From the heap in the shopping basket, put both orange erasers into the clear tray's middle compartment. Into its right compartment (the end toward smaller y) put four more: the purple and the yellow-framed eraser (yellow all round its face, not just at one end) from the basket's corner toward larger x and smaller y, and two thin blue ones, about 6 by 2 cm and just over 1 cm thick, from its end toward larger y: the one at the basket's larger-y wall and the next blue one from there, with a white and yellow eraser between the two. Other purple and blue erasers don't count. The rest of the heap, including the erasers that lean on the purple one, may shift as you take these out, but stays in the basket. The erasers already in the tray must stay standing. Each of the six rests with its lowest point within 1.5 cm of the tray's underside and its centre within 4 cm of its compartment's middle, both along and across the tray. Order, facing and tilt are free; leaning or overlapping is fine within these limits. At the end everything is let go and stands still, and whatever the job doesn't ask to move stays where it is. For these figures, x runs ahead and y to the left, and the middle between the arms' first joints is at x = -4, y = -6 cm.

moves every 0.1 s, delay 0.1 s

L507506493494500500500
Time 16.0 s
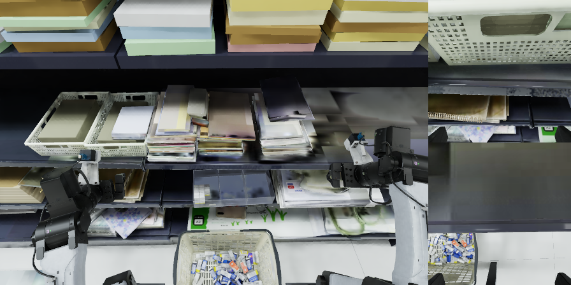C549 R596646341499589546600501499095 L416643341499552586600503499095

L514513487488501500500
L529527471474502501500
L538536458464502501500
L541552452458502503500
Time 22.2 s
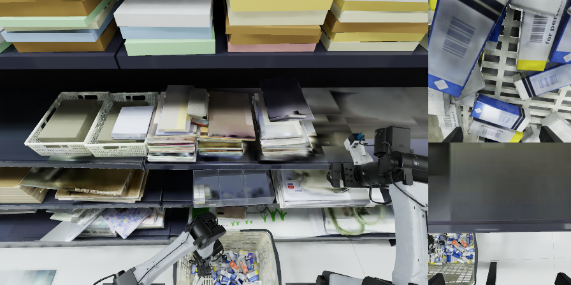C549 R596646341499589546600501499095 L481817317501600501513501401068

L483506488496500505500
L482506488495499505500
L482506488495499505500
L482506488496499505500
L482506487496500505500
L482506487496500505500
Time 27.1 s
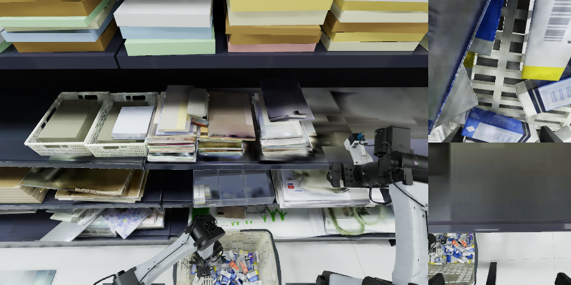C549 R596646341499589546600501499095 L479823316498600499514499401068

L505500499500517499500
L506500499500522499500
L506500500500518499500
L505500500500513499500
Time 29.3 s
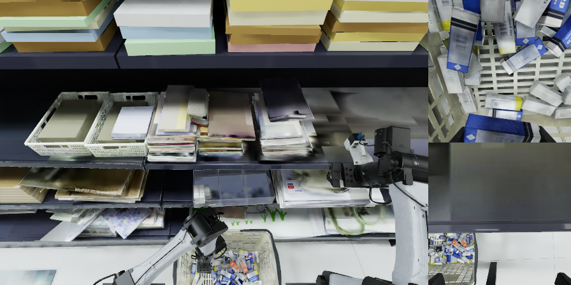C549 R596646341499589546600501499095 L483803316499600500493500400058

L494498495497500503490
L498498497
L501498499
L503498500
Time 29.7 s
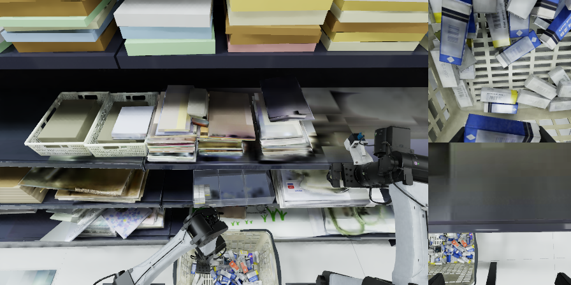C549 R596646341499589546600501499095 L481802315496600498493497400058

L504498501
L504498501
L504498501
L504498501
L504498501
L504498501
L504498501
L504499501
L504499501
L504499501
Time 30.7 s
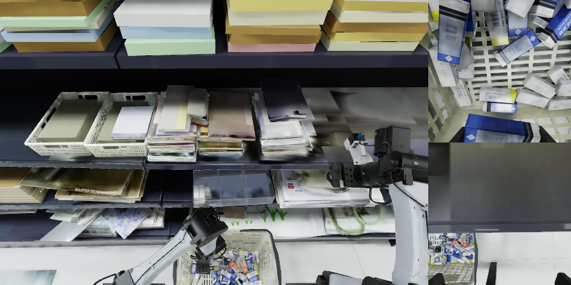C549 R596646341499589546600501499095 L481802315495600497493497400058

L503498501
L502499501
L502499501
L507490502502495499490
L512481503503490499490
L524461506506479498490
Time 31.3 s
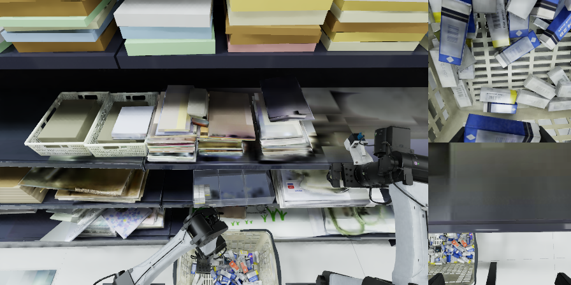C549 R596646341499589546600501499095 L481802315495600497495497400058

L537443511509470496490
L546429516512462495490
L546425517513457494490
L539426516514456495490
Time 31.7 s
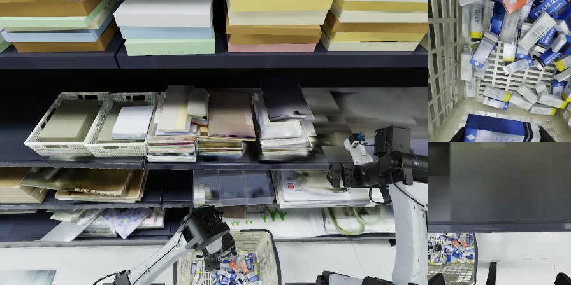C549 R596646341499589546600501499095 L493785316501600503520503402058

L532429513514456496490
L529429513516458496490
L532427517518460494490
L534424522522462492490
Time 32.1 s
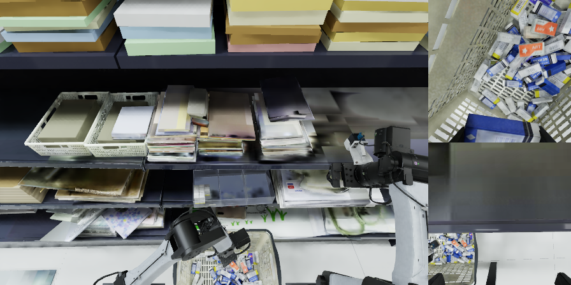C549 R596646341499589546600501499095 L506764318504599516556511418058

L535422525524464490490
L534419527527467489490
L533417527529469488490
L533413527530469487490
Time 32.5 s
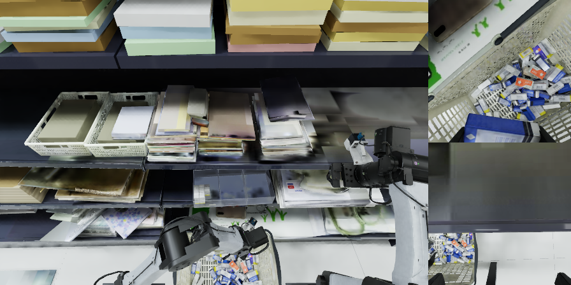C549 R596646341499589546600501499095 L520742323506593536580518442058

L534409526530469485490
L533405522529467481490
L530402519527466478490
L525406519524465475490
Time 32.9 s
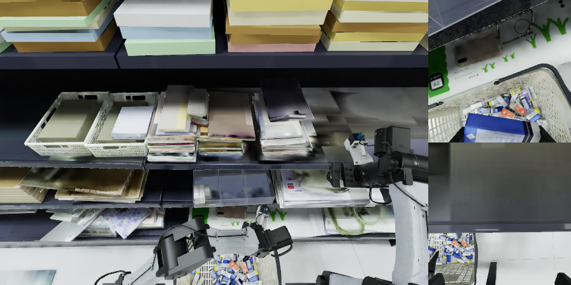C549 R596646341499589546600501499095 L535719327507581559595513470058

L521413520521464474490
L509442529516471481490
L498473535512479490490
L489503533507487501490
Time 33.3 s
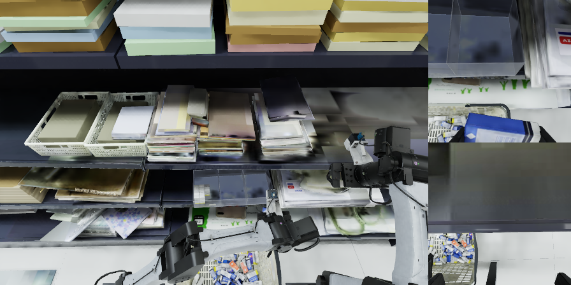C549 R596646341499589546600501499095 L547692332511569572599488497058

L489513533505491504490
L494510528505494503490
L498504521506497502490
L502497514506498500490
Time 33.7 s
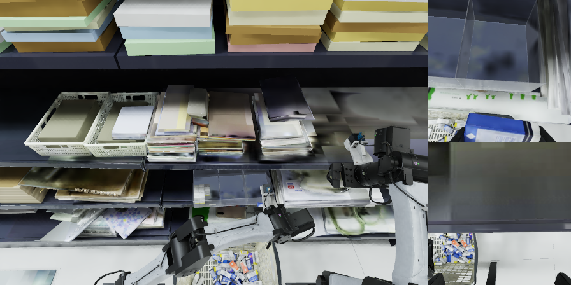C549 R596646341499589546600501499095 L544697340502568573599490507058

L504494511506499500490
L503493511506498499490
L502494510506498500490
L501495510506498500490
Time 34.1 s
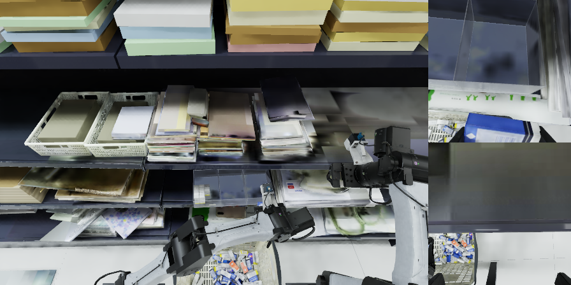C549 R596646341499589546600501499095 L545697340502568573599490507058

L501495510506498500490
L500496510506498500490
L500496510506498500490
L500496510506498500490
L500496510506498500490
L500496510506498500490
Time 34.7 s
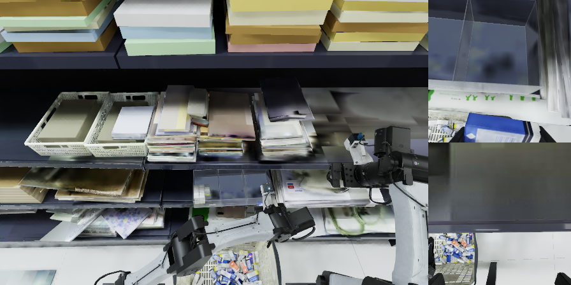C549 R596646341499589546600501499095 L545697341502568573599490507058

L500497509505499501490
L500498506504499501490
L501498504
L501497502
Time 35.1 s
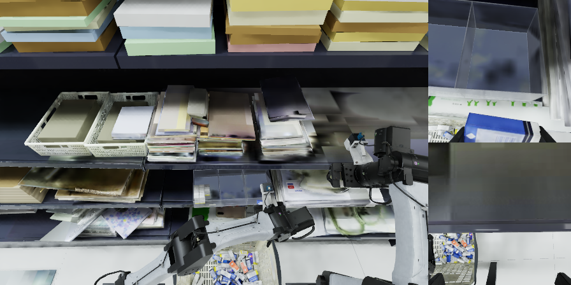C549 R596646341499589546600501499095 L544697342500565576599491508058

L502497501
L502497501
L502497501
L502497501
L502497501
L502497501
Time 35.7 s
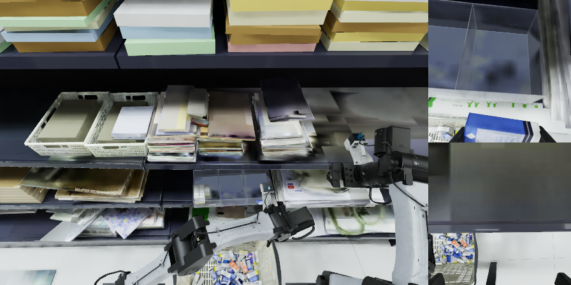C549 R596646341499589546600501499095 L544697343500565576599491508058

L501498500
hold
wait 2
L497503510501501501490
L494506521502501503490
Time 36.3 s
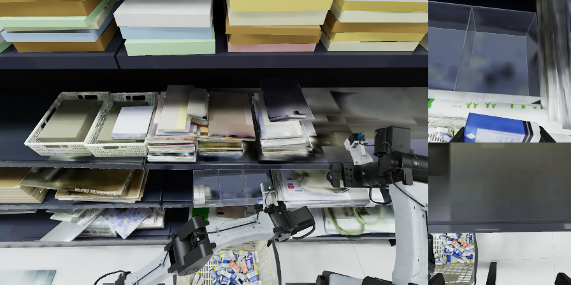C549 R596646341499589546600501499095 L545696343500564577599490508058

L493508536503502504490
L493508545503503504490
L498507549503504502490
L503505549503505500490
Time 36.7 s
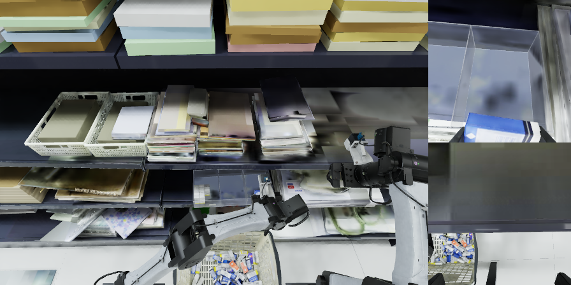C549 R596646341499589546600501499095 L542696355499562579599492507058

L505513540498502497490
L506519532494500493490
L507524524489498491490
L506527518486497491490
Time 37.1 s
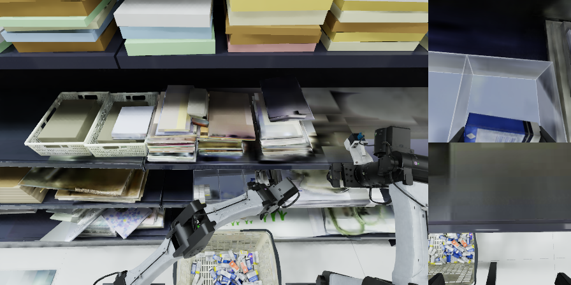C549 R596646341499589546600501499095 L541700369498561579599491509058

L507524511486497492490
L503521504487498494490
L501515496489499496490
L501511493492500497490
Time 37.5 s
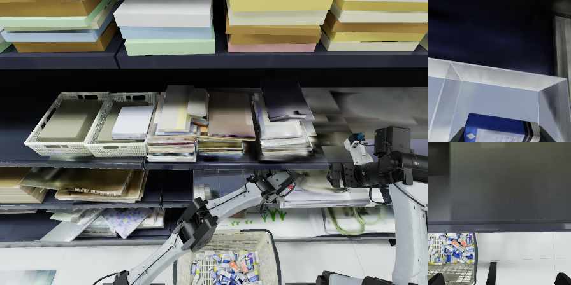C549 R596646341499589546600501499095 L542706375499568573598486514058

L504501495496501497514
L506493497499502497507
L506493498499502497500
L505494497499501497500
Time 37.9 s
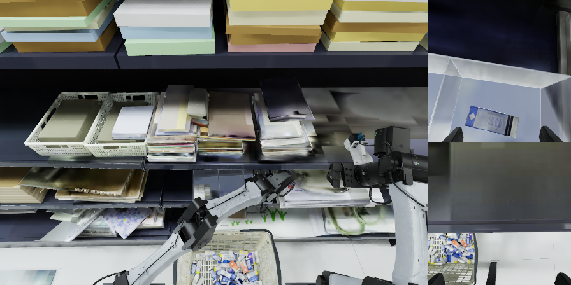C549 R596646341499589546600501499095 L542706375499570572598486515068

L505494497499501497500
L505495497499501497500
L504495497498501497500
L504495497498501497500
L504495497498501497500
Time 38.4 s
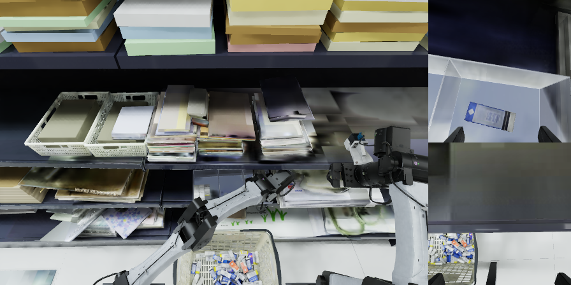C549 R596646341499589546600501499095 L542706375500569572598485515066

L504497497498501498500
L504497496498501498500
L503499497498501498500
L502503496
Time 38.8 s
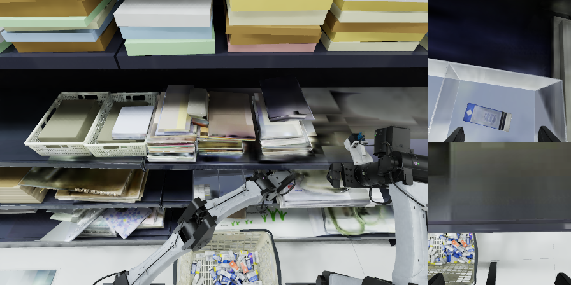C549 R596646341499589546600501499095 L543704375501569572598484514066

L502503496
L502503496
L502503496
L502503496
L502503496
L502503496
L503489488503504501500
L504475480509506503500
L503462472513508506500
L507443469516509505500
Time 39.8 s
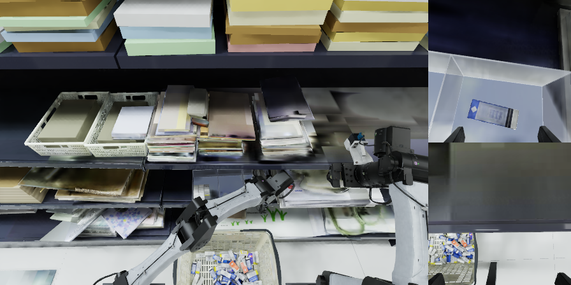C549 R596646341499589546600501499095 L541706373499568573599489512065

L506446459513507503500
L501455451510503501500
L495471440506501501500
L492482432504501502500
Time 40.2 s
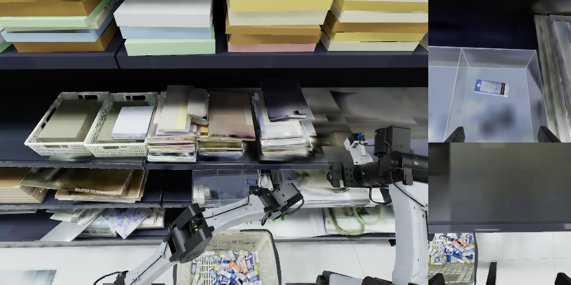C549 R596646341499589546600501499095 L543695359501560580600494502065

L482513442499507507500
L475539455494513512500
L465557472493515516500
L465562485493516516500
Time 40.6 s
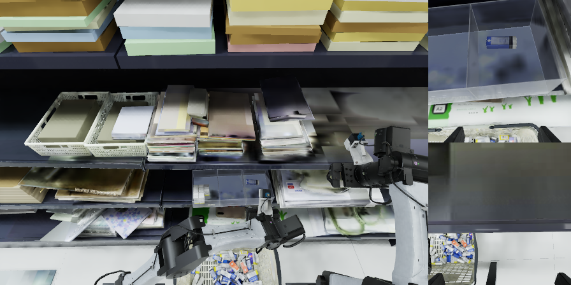C549 R596646341499589546600501499095 L536704340500562578599508493065

L468564487491518516500
L470563488490519516500
L475560488487520514500
L475562485484520515500
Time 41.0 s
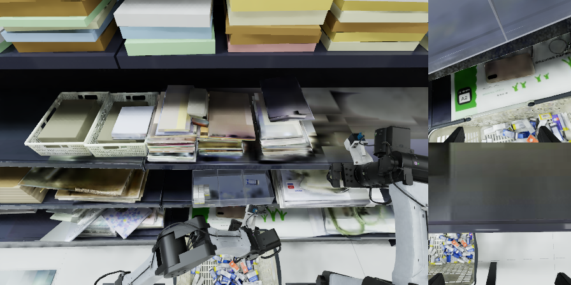C549 R596646341499589546600501499095 L520727335496569572592531476065

L474568482479521516500
L470574478475522518500
L463578475472524519500
L458579473470526520500
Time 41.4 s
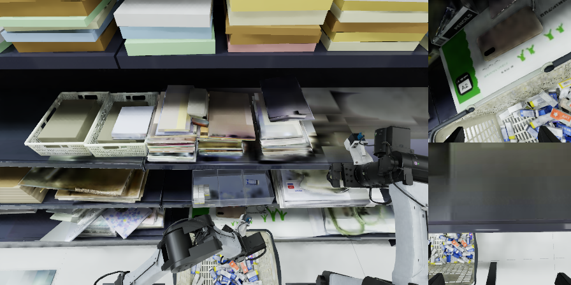C549 R596646341499589546600501499095 L510746332494580559579540454065

L453579470469530521500
L451578469468532521500
L450576468467536520500
L449574468467538519500
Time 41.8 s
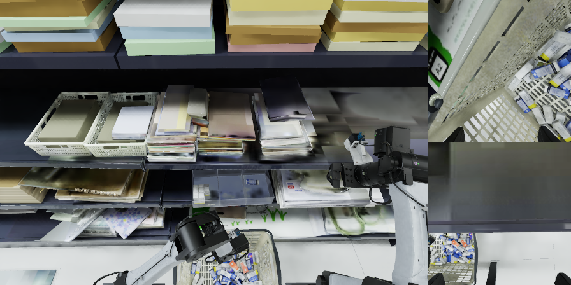C549 R596646341499589546600501499095 L494770326484592537553540425065

L450572469467539517500
L454570470467540515500
L470561477471536509500
L482551483476532504500
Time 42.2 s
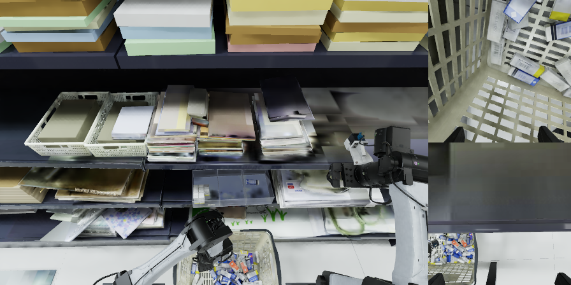C549 R596646341499589546600501499095 L476793319473595516516520403065

L494537487482525499500
L500528489486519497500
L500519489488513497500
L499515489490509497500
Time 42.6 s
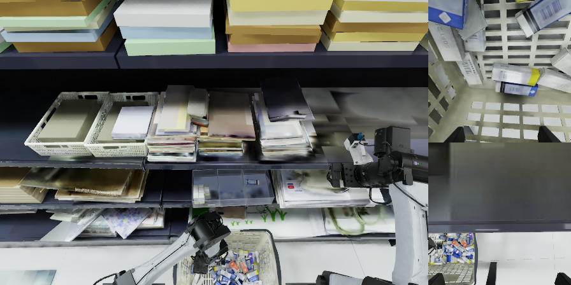C549 R596646341499589546600501499095 L474806319473596509491507401065

L497509488492505498500
L495505487493503499500
L494503486494501500500
L494502487494501500500
